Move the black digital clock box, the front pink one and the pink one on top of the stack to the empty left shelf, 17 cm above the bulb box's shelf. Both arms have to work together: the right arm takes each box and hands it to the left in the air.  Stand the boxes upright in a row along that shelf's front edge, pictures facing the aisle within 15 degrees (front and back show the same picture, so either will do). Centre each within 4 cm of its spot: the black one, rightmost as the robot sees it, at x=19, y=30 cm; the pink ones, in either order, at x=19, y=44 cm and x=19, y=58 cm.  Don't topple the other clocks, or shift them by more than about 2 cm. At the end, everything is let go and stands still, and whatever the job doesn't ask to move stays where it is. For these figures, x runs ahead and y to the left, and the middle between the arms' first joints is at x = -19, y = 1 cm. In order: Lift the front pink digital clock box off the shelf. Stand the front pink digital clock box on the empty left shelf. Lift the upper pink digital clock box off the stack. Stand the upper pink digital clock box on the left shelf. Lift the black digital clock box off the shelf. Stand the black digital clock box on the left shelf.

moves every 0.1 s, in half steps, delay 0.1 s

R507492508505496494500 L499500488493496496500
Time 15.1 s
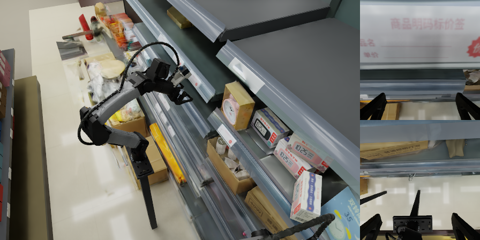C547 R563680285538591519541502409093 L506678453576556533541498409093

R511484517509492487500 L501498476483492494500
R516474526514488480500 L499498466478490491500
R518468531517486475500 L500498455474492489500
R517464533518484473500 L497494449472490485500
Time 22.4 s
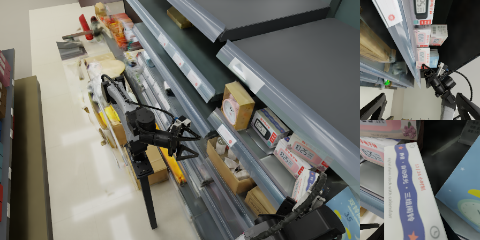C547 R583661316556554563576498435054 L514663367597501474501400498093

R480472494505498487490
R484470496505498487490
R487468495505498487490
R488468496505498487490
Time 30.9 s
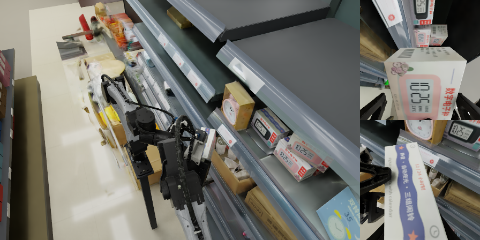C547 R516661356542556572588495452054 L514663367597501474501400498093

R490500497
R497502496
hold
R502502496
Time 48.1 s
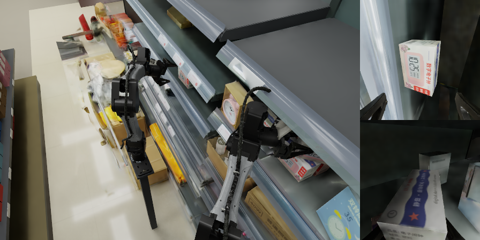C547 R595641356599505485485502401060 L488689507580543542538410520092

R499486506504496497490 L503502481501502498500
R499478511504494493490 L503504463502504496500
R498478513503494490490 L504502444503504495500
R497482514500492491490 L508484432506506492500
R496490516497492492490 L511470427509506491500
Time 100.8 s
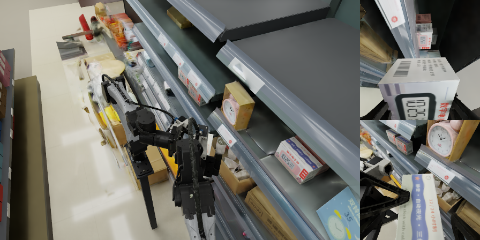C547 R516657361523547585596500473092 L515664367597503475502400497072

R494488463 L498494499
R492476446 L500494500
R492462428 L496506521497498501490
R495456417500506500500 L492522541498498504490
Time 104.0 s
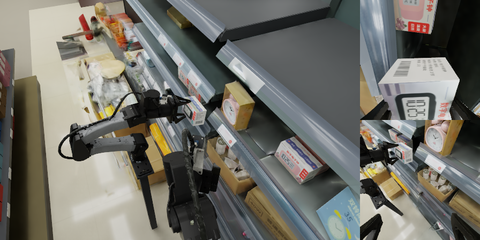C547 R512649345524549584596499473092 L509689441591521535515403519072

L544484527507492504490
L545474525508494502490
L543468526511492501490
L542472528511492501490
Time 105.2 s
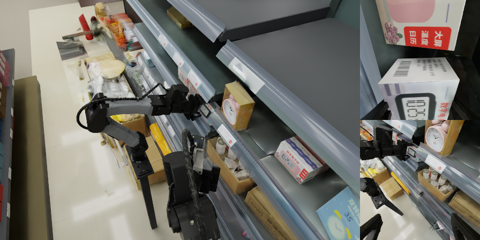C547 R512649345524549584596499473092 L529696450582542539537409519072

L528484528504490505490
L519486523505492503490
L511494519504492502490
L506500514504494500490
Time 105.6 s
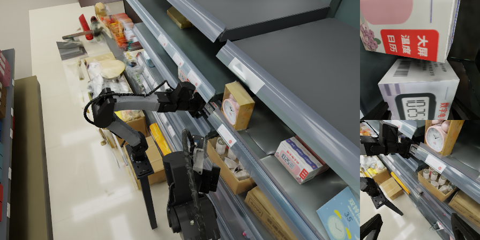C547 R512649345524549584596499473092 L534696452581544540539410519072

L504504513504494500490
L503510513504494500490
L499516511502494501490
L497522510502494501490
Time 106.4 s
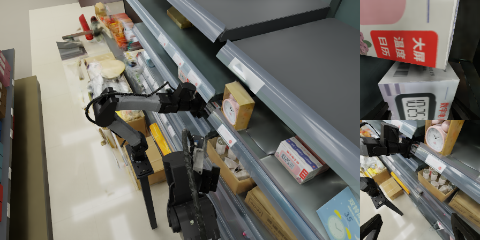C547 R512649345524549584596499473092 L536696453582541541537409518072

L494520508502494505490
L494522508501494507490
L492520507499494506490
L492520507499496506490
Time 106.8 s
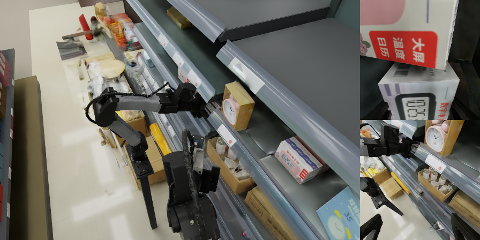C547 R512649345524549584596499473092 L536696453581540542536408517072

L491520504499496506490
L491520504498498508490
L491518504498498508490
L492518503498498508490
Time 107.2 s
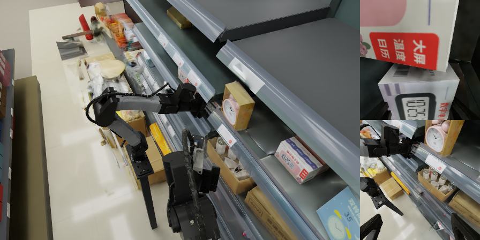C547 R512649345524549584596499473092 L536696454582539542535408517072

L493514501498498508522
L493510501498498508522
L494498499499500506516
L496486495
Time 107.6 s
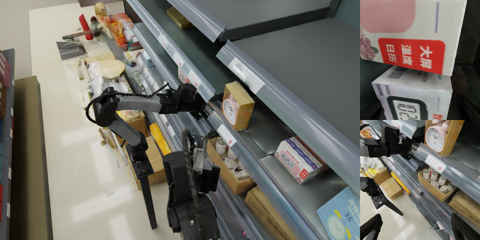C547 R512649345524549584596499473092 L535697454580541544537409518092

L487486491
L480486487
L466486478
L459484475
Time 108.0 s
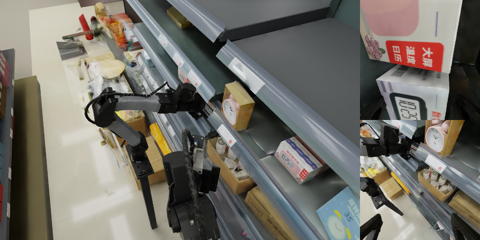C547 R512649345524549584596499473092 L533697454578543545540410518092

L448482469
L448478465498504495500
L465480471498506495500
L472476472498506495500
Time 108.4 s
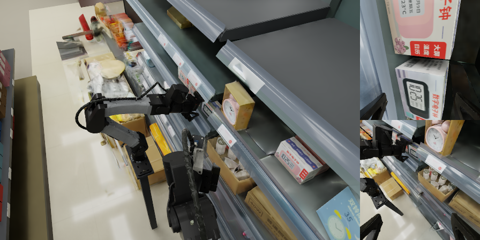C547 R512649345524549584596499473092 L524696451577544545540410518092

L475478474496506495500
L473476473496506494500
L477472475497506492500
L475466474497504492500
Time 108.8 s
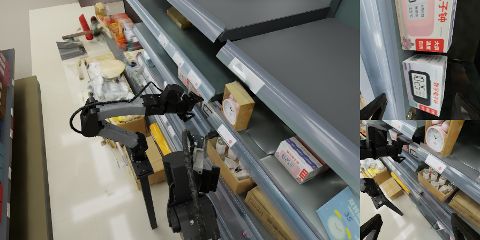C547 R512649345524549584596499473092 L519695449577544545541411518092

L473462473496504494500
L481464477497504492500
L492462485497504489500
L501462489497504487500
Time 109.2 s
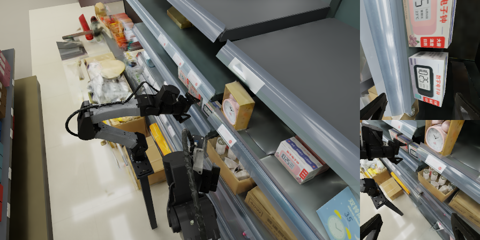C547 R512649345524549584596499473092 L515694446576546545543411517092

L505460489497504485500
L507458490497504485500
L509456491497504485500
L509462491498504486500
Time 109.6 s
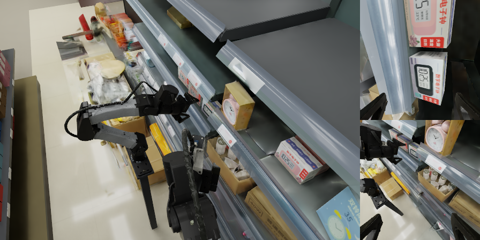C547 R512649345524549584596499473092 L514693446577546545542411518092

L506474492498506490500
L506488492498504495500
L505492496
L504492497
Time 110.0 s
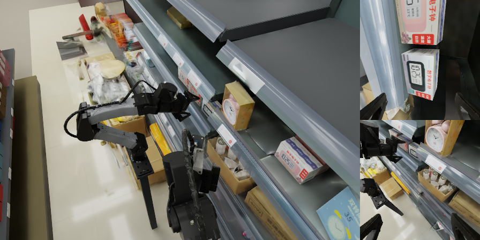C547 R512649345524549584596499473092 L515690445579543544539410518092

L503496499
hold
hold
hold
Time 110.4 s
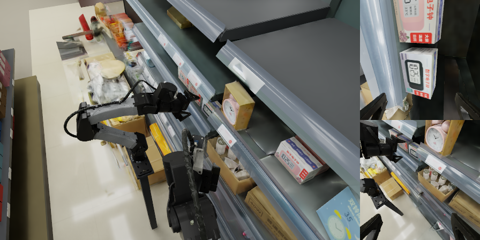C547 R512649345524549584596499473092 L515689445580542543538409518092

hold
hold
hold
hold
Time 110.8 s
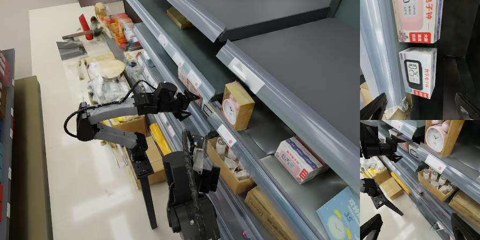C547 R512649345524549584596499473092 L515689445580542543538409518092

hold
hold
hold
hold
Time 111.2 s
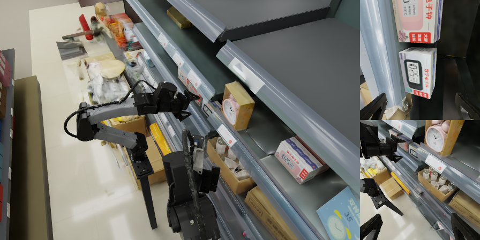C547 R512649345524549584596499473092 L515689445580542543538409518092

hold
hold
hold
hold
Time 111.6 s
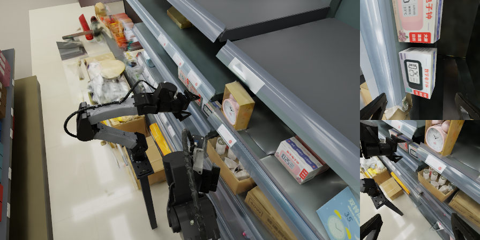C547 R512649345524549584596499473092 L515689445580542543538409518092

done
